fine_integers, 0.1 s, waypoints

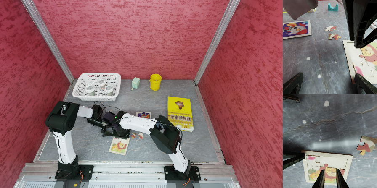R 193 50 48, 3 5 -100, -11 -99 -6, 18. L 259 104 15, -19 -90 -40, -98 21 0, 93. Camera -118 -66 866, 63 0 -78, 1 -100 1
19254,5039,4794,-30818,1644,-445,1815,25867,10432,1496,13181,-16232,8598,9259

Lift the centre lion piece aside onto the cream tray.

18203,6181,2747,-31050,2834,-49,1749,25850,10790,367,13330,-16772,8439,9312
